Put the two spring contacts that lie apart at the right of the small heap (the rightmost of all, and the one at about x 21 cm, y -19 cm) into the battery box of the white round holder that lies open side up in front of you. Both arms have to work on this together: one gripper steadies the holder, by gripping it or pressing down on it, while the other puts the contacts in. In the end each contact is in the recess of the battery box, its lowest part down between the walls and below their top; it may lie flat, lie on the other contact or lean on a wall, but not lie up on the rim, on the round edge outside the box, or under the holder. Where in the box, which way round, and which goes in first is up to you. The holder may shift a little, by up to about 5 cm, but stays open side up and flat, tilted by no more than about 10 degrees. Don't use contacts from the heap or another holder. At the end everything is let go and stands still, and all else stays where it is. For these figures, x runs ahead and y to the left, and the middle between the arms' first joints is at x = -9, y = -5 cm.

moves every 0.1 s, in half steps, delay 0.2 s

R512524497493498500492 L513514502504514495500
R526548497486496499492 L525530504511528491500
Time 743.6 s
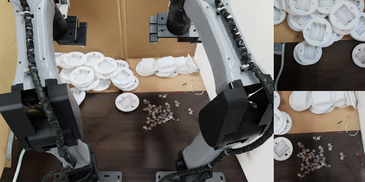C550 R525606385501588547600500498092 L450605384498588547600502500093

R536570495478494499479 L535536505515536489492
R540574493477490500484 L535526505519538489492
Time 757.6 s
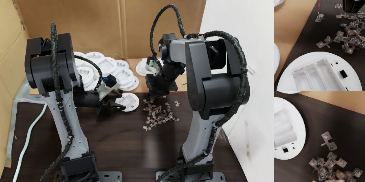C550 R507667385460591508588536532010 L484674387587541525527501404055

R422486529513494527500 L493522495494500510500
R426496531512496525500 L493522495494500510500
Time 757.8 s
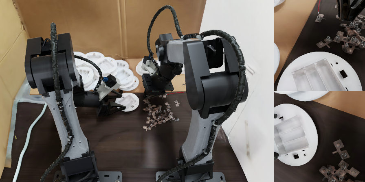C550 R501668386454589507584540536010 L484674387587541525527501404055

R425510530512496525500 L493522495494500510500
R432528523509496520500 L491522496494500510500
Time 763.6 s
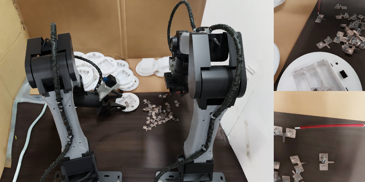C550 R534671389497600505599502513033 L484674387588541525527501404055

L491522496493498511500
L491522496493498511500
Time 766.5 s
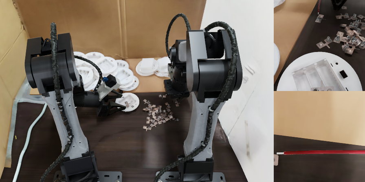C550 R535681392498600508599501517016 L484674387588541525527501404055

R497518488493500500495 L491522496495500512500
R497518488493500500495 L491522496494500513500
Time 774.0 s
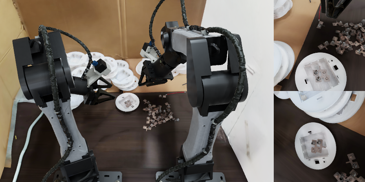C550 R503656391446583509579547538031 L476659386585548522527496404055

R493474504506498506500 L496472505507498500500
R496482500505498504500 L496472505507498500500
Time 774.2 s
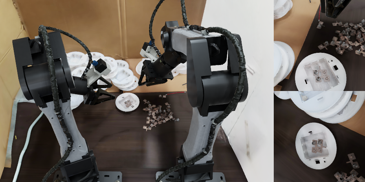C550 R503655391445583510579548539031 L476658386585548522527496404055

R497492499 L496472505507498500500
R499498498 L496472505507498500500
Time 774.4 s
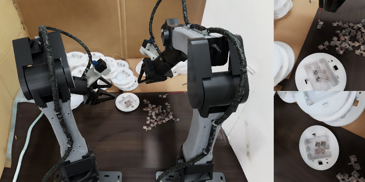C550 R502653392444582511578548540031 L476658386585548522527496404055

L496474505507498500500
L496476505
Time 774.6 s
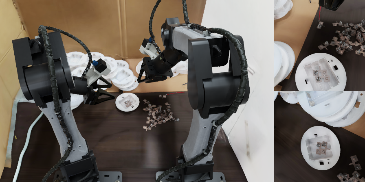C550 R502653391444582511578548540031 L476658386585548522527497404055

L496484505
L498490504
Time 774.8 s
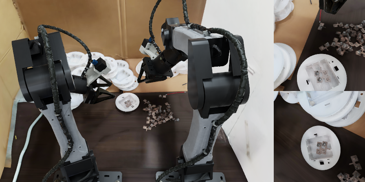C550 R502653391444582511578548540031 L476656386585548524527499404055

L498490504
L498490504
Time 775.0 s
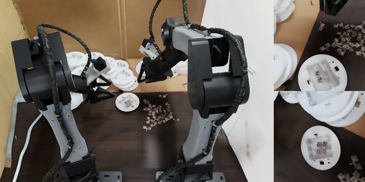C550 R502653391444582511578548541031 L476656386585548524528499404055

L498490504
L498490504
L499490505
L499490505
L500492504
L499492503
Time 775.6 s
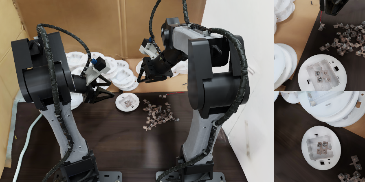C550 R502653391444582511578548541031 L476656386584548524528499404055

L499492503
L499492503
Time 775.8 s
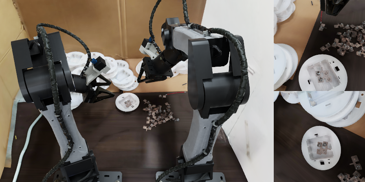C550 R502653391444582511578548541031 L475656386584548524528499404055

L499492503
L499492503
L499494503
L501494502
L501496502
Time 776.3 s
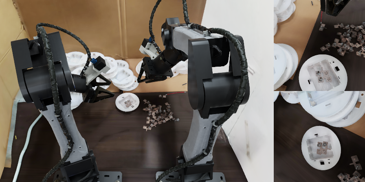C550 R502653391444582511578548541031 L475656386584548524528499404055

L501496502
hold
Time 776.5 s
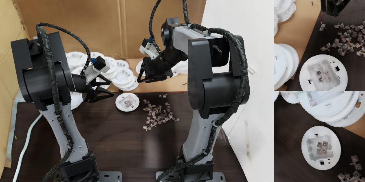C550 R502653391444582511578548541031 L475656386584548524528499404055

hold
hold
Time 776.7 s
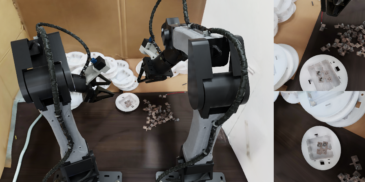C550 R502653391444582511578548541031 L475656386584548524528499404055

hold
hold
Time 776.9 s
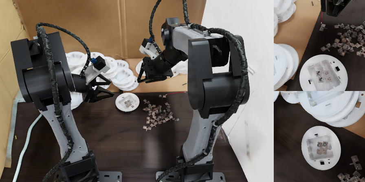C550 R502653391444582511578548541031 L475655386584548524528499404055

hold
hold
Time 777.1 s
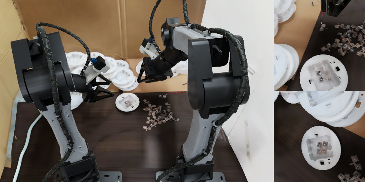C550 R502653391444582511578548541031 L475655386584548524528499404055

done
